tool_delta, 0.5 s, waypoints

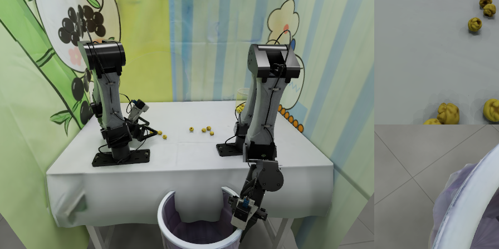R 134 512 303, -39 72 -58, -84 -2 54, 18. L -159 419 717, 81 38 45, 49 -2 -87, 92. Camera 457, 0 49 87, 100 0 0

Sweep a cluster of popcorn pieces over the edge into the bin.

R507508494497504498482 L486501512499504501500
